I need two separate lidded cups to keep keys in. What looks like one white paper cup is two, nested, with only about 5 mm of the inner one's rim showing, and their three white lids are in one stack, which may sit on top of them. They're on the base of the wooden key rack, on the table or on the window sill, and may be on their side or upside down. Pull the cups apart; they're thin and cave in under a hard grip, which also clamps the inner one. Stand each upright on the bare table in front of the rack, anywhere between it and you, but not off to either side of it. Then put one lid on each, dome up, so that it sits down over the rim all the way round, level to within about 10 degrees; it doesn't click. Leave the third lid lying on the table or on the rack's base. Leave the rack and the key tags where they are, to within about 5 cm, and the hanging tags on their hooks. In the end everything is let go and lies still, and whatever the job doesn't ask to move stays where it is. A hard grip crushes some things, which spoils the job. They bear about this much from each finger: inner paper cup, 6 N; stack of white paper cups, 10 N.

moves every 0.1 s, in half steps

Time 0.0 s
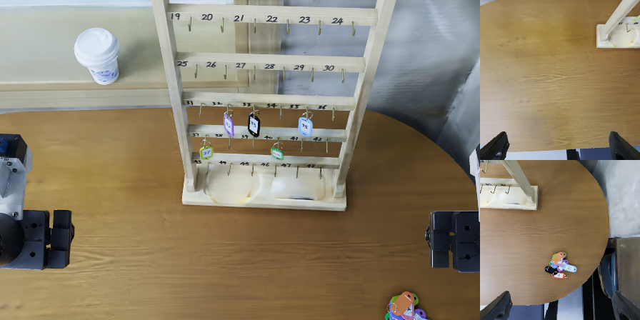C559 R569665318498588548600502501093 L433664322502588547600500496093

L499512528506500499500
L499524557512498500500
L499532581518498499500
L501516569518498499500
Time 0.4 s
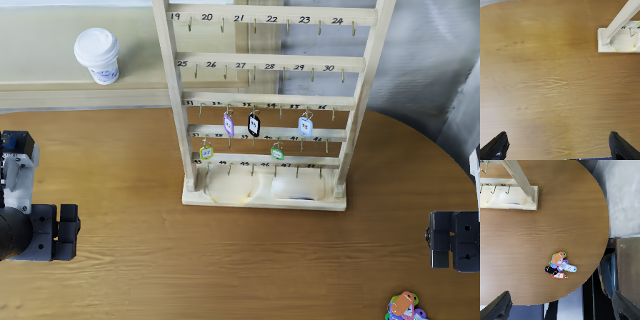C559 R569665318498588548600502501093 L433670328503587549600499496093

L498512577522496500500
L498512585524496500500
L501522595526496500500
L498516577520496501500
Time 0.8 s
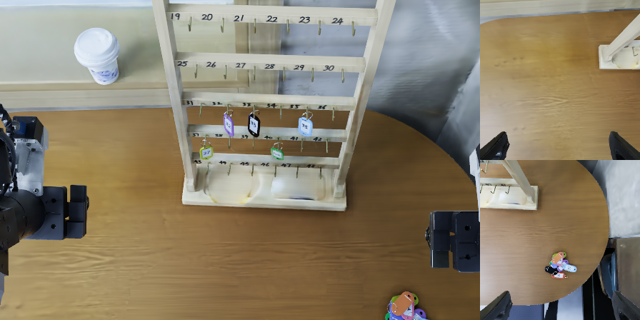C559 R569665318498588548600502501093 L433674338503583555600499496093

L497512579522496500500
L496510585526494500500
L496518597528494501500
L498514577522496502500
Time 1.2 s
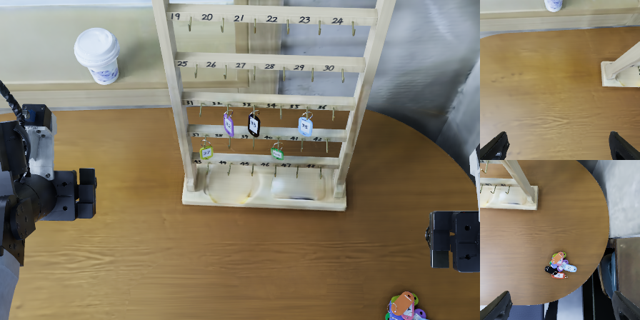C559 R569665318498588548600502501093 L433679348502578562600499497093

L495512580524496502500
L496508585526496500500
L496516597528496501500
L498512577522496500500
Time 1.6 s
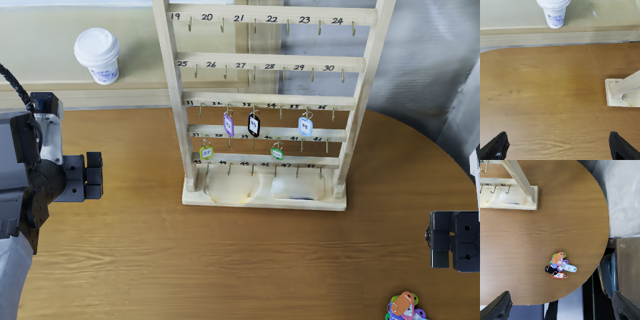C559 R569665318498588548600502501093 L433683359502573569600499498093

L498512577522496500500
L497506583526494500500
L498514597530494501500
L498514575522496502500
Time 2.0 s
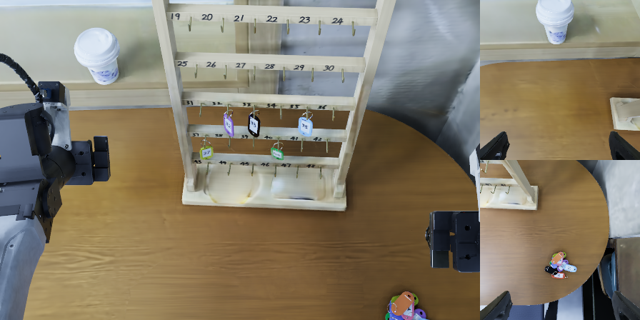C559 R569665318498588548600502501093 L433688370501567574600499499093

L498514575522496500500
L497506581526494500500
L497512595530494501500
L498510573522496500500
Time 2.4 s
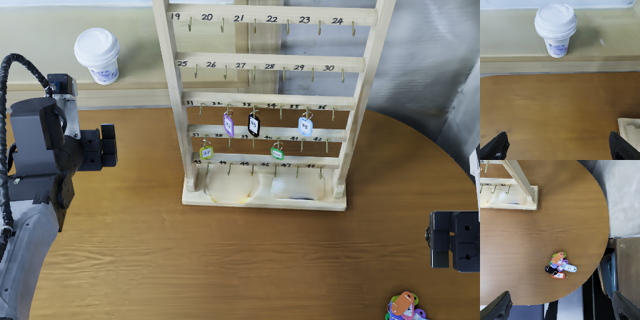C559 R569665318498588548600502501093 L433692379500561579600500500093

L498508575524496500500
L497500581528496501500
L498504597532494501500
L500498577526496500500
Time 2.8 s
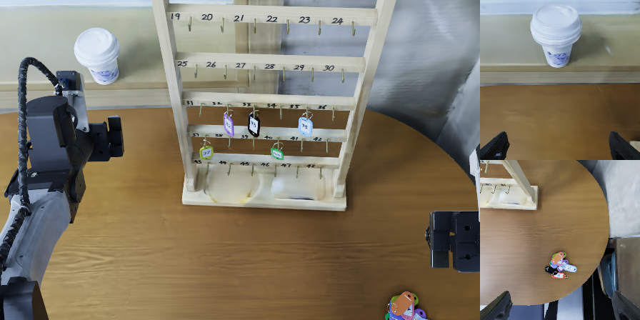C559 R569665318498588548600502501093 L433700390500556583600499501093

L499488581528496501500
L496476588533496499500
L496478599536494500500
L499490579528496501500
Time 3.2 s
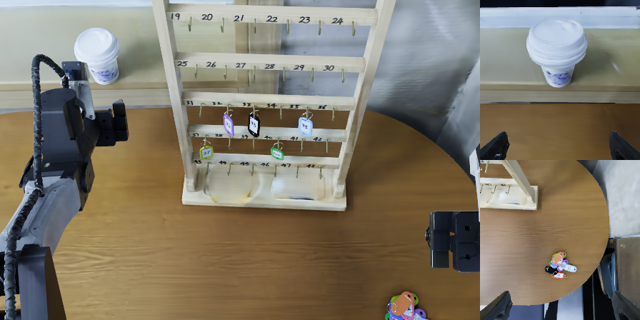C559 R569665318498588548600502501093 L432703401499548588600499502093

L501492565524496500500
L500482559524496500500
L498474561524496500500
L497480552522496500500
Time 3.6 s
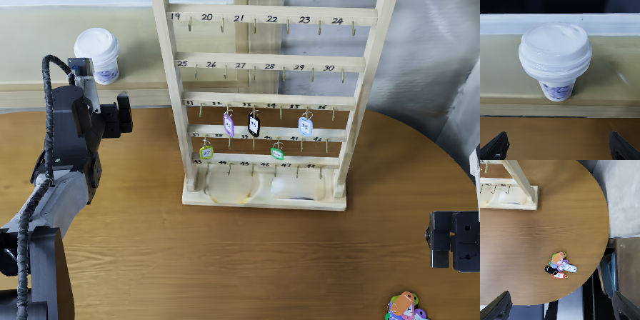C559 R569665318498588548600502501093 L432705408498542591600499503093

L499486544518496499500
L500486538516496499500
L502486535514498500500
L500484535514498500500
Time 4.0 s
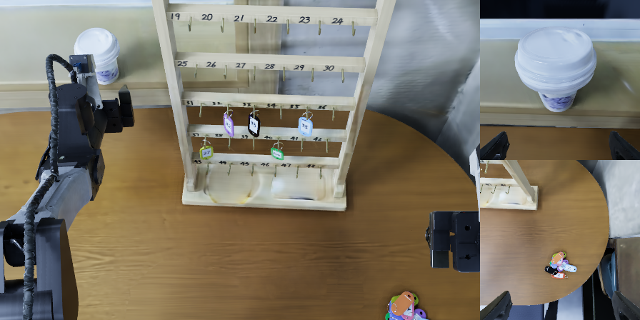C559 R569665318498588548600502501093 L432706412497538592600499503093

L501486533514498500500
L501488533514498500500
L502488527512498500500
L501486520510498500500
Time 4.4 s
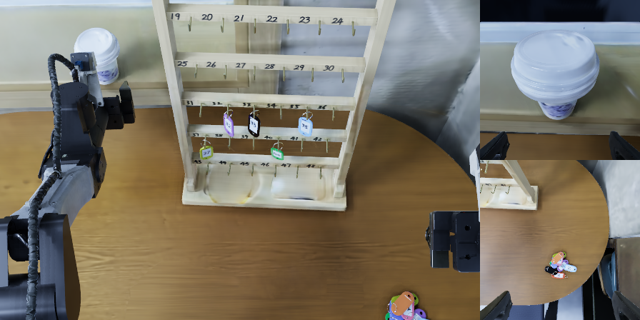C559 R569665318498588548600502501093 L432707414497536593600499503093

L501484516510498500500
L501482516510498500500
L501484516508498499500
L502486514508498499500
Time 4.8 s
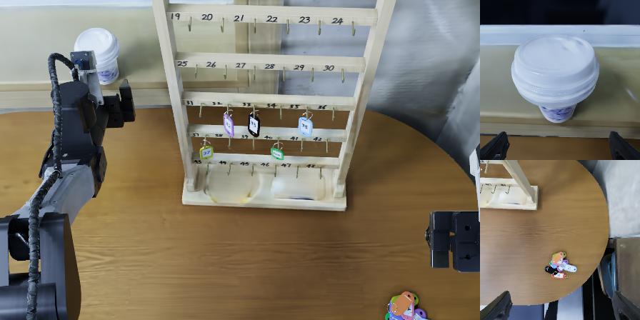C559 R569665318498588548600502501093 L432706415497535594600499504093

L502488512506498499500
L501494506
L499498504
hold
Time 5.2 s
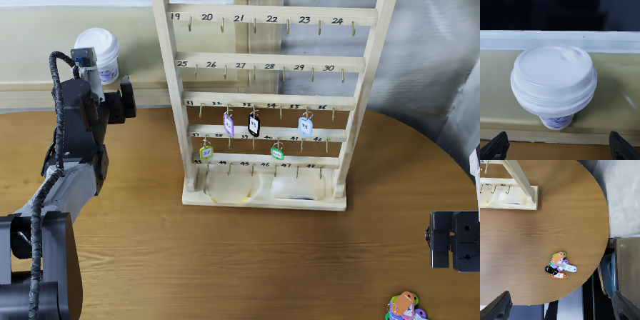C559 R569665318498588548600502501093 L432705417497533594600499504093

hold
hold
hold
L497506520500500500485
L494512536500500500485
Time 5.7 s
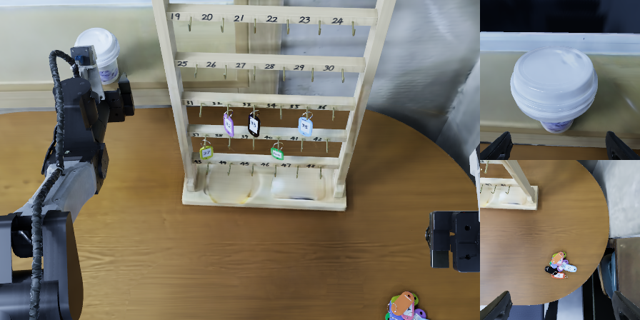C559 R569665318498588548600502501093 L432704419496531595600499504083

L493518541498500500492
L493524533
L494524525492500501500
L496518522492500501500
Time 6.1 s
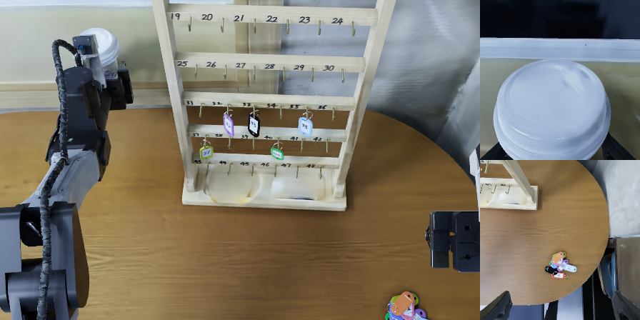C559 R569665318498588548600502501093 L432705426496529596600499504079

L497516516492500501500
L497518508492500501500
L497522508492500501500
L494522509492500501500
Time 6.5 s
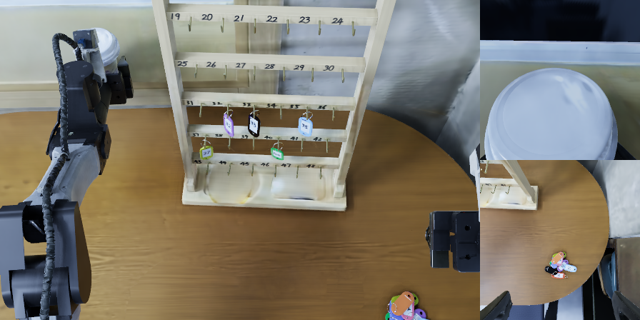C559 R569665318498588548600502501093 L432704428496529596600499504079

L496522512492500501500
L496520510492500501500
L497520504492500501500
L496518499492500501500
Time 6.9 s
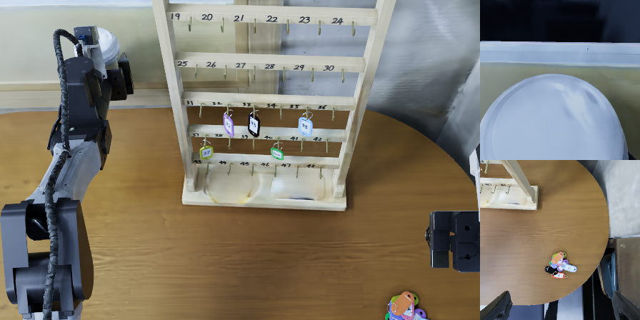C559 R569665318498588548600502501093 L432705430496529596600499504079

L497518495492500501500
L497518495492500501500
L497516495494500501500
L497516495494500501500
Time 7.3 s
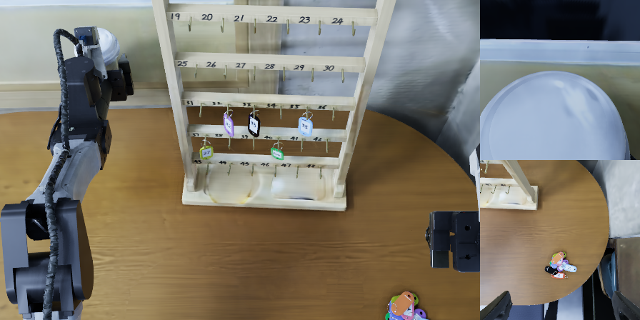C559 R569665318498588548600502501093 L432706430496530595600499504079

L498514498
L498512498
L498508498
hold
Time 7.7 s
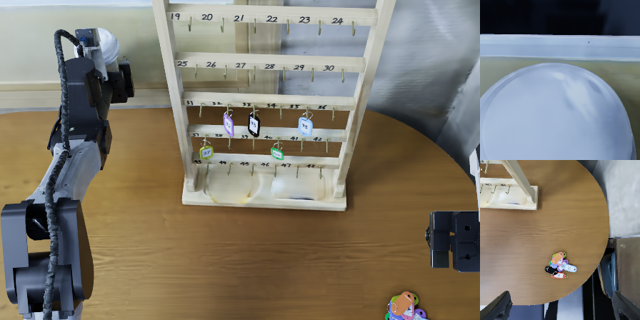C559 R569665318498588548600502501093 L432707430496532595600499504079

hold
hold
hold
L500500500500500500477
L498500500500500500477
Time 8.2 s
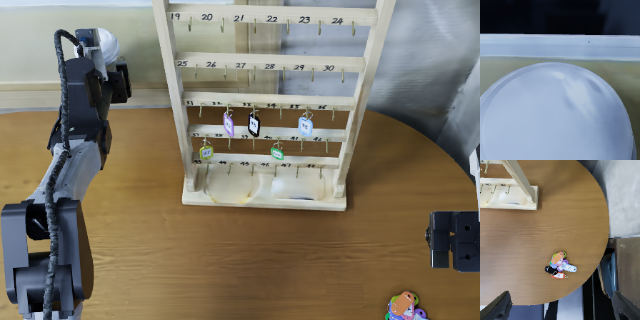C559 R569665318498588548600502501093 L432707430496532595600499504063

L498500500500500500488
hold
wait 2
L500486500
L500472500
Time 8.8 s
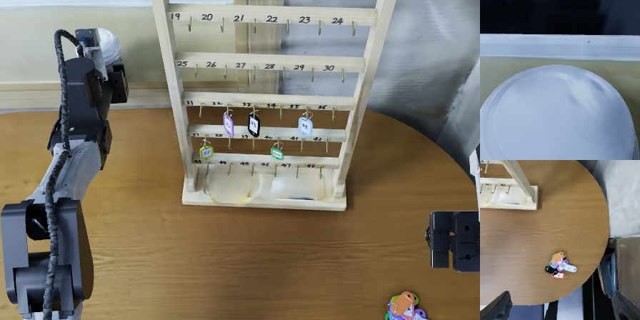C559 R569665318498588548600502501093 L432707430496533594600499504058

L500458500
L500446500
L500446500
L500450500
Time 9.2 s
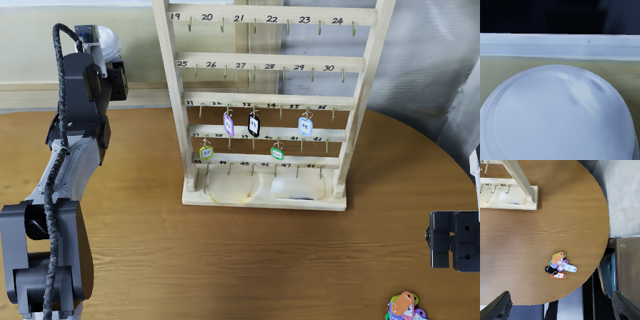C559 R569665318498588548600502501093 L432706430496535594600499504058

L500454498
L500454498506500499500
L502452500508500499500
L500450500508500499500
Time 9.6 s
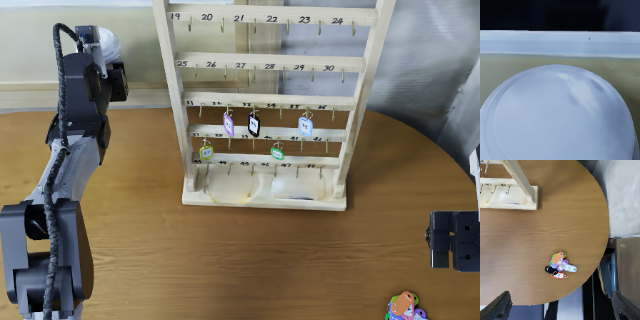C559 R569665318498588548600502501093 L432707430496536593600499504058

L502450500508500499500
L500452500508500499500
L500458500508500499500
L500468500506500499500
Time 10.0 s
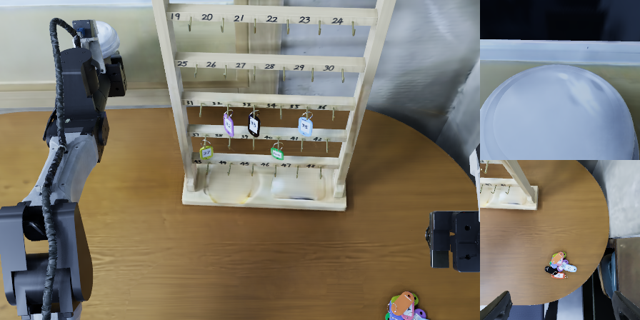C559 R569665318498588548600502501093 L432703430496534594600499504058

L500484500
hold
L500506500
L500508500
L500508500
L500508500
L500508500
L500508500
L500508500
L500506500
L500508500
L500506500
L500506500
L500506500
L500506500
R486528500496492499500 L503506472500504502500
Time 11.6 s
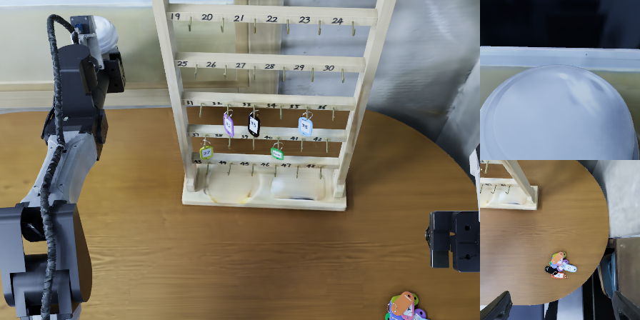C559 R569665318498588548600502501093 L432700430496532595600498504058

R473554502492484499500 L505506442500506502500
R467566501490480498500 L506500428500508502500
R465562504493478495500 L506466424508510501500
R466554507497476493500 L504444426514510502500
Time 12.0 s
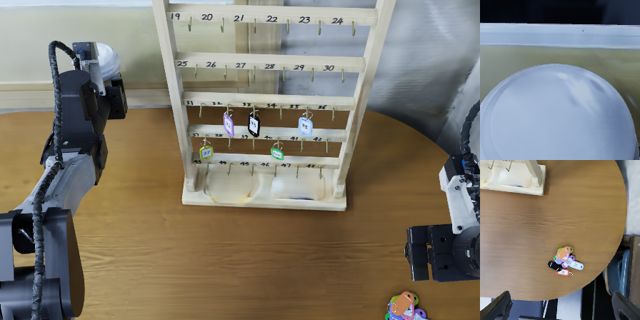C559 R564677318493592539600503509093 L433706417499537593600497502058

R466556507499476494500 L503450417512512502500
R479536507501482494500 L503460446510510504500
R479536507501482494500 L505470444510510504500
R476542508501480494500 L508480437508512503500
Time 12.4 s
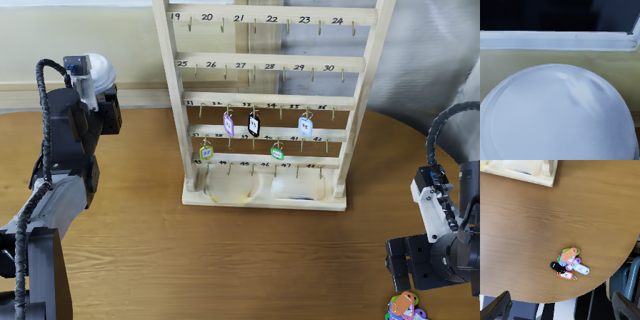C559 R560685318491593536598502519093 L433701407502534594600497499058

R469560505495478495500 L512492415503514505500
R477544502497482495500 L506482440505510505500
R477542506499482496500 L511474443507512505500
R474550508497480495500 L518478438508514503500
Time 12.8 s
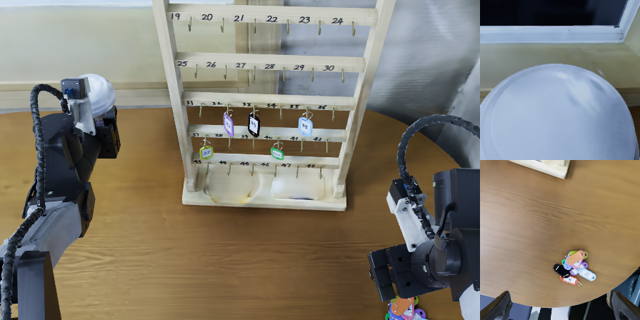C559 R556692318489594533596502527093 L434701397505534594600497495058

R469566505492476497500 L525492419504516503500
R477550504492482497500 L518490442504512503500
R489528506496490497500 L525488445506514503500
R495508507500494498500 L534494443505516505500
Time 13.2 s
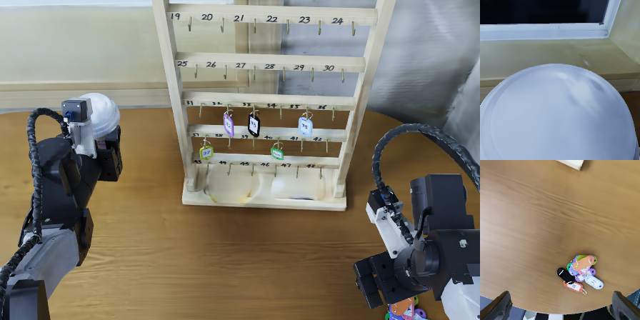C559 R552700319487595528594502535093 L438700385511533594599497490058

R497504504 L543506424501518504500
R498504500 L535500447503516505500
R498504498 L544498453504518503500
R496506497 L557502451506520503500
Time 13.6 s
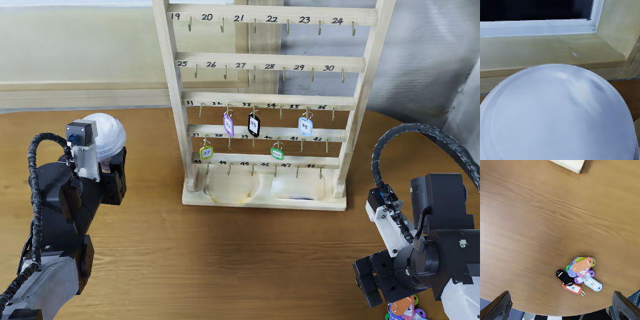C559 R552700319487595529593502536093 L442701375516533593599497484058

R498504498 L572512435502522502500
R499504496 L554506452501518504500
R501502496 L555504460504518503500
L561508461504518503500
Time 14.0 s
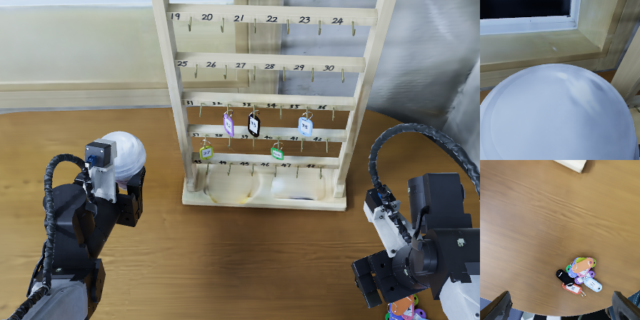C559 R552700319487595528593502537093 L451702367523532592597497476058

L575520450502522502500
L561514461502518502500
L556510467504516503500
L560510465504516503500
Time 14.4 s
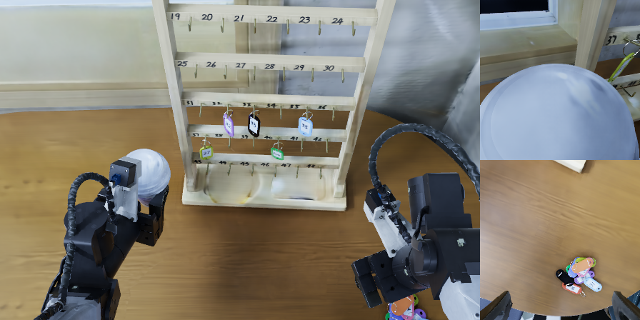C559 R552701319487595528593501537093 L461705361532533589595497467058

L572518455502518502500
L556512467502514502500
L552512468504512503500
L552512468504512503500
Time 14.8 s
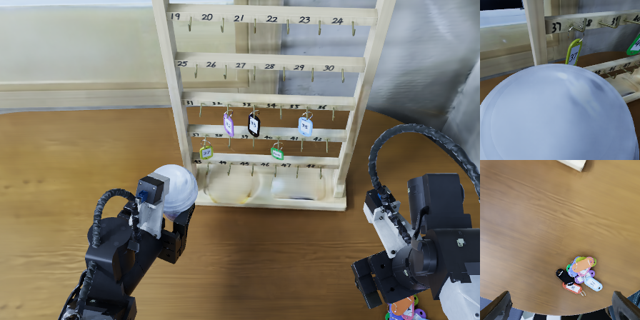C559 R552701319487595528593502537093 L472708355540532586591497458058

L564520458502514502500
L550514468502510502500
L548512469502510502500
L552514468502510500500
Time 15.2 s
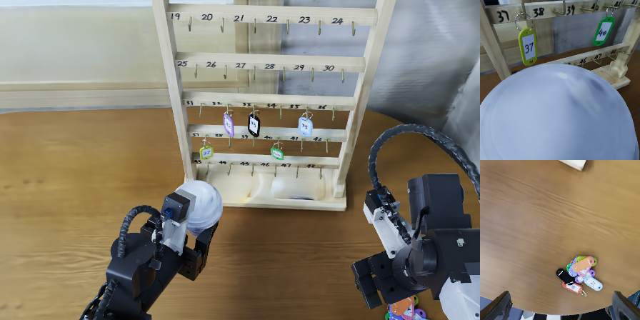C559 R552701319487595527593502537093 L482710349547532582587498451058

L563520460502512500500
L550520468500510500500
L548524469498508502500
L550532468498508502500
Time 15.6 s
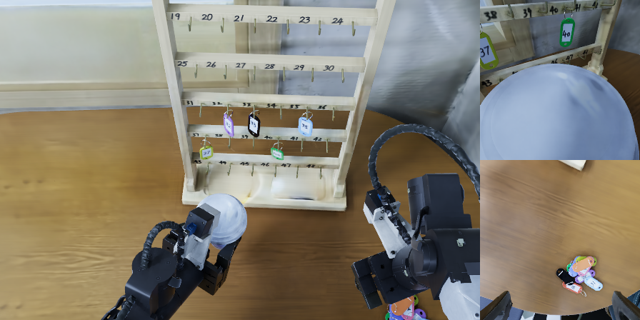C559 R552701319487595527593502537093 L491710344554530579583499444058

L561540459495510503500
L546538467495510503500
L543532471495508503500
L548530469498508502500
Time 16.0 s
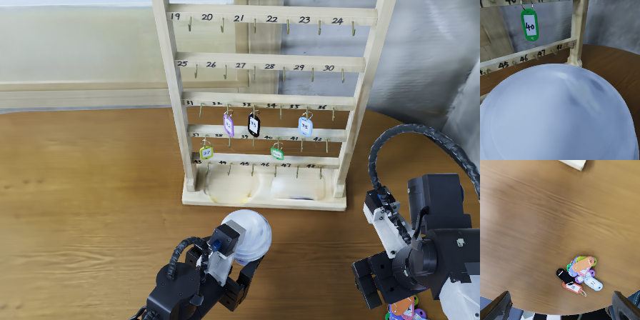C559 R552701319487595527593502537093 L501713338560530574578499438058

L561538461497512504500
L548536467497510504500
L543534471497508504500
L543530473498506502500
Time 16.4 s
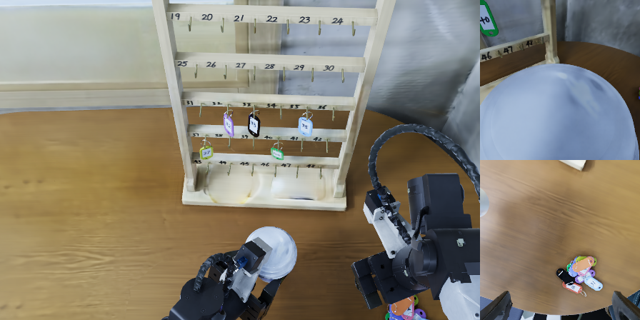C559 R552701319487595527593502537093 L512716331566531569573499431058

L547534471497506504500
L547532473497508504500
L526520490
L514520502
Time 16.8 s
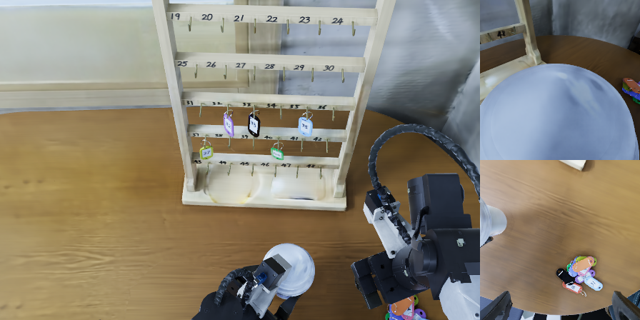C559 R552701319487595527593502537093 L518720326569533565569499427058

L507526505
L510532504
L510530502
L508522503
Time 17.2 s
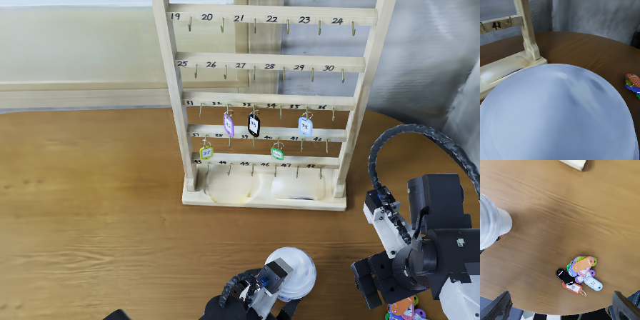C559 R552701319487595527593502537093 L519724326569533565569499428058

L506516503
L503518505
L504522503
L504528503
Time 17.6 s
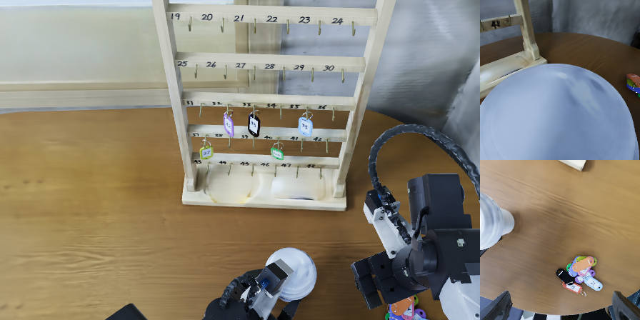C559 R552701319487595527593502537093 L519726326569532566569499428058

L502524502
L502516502
L502508502
L502510502
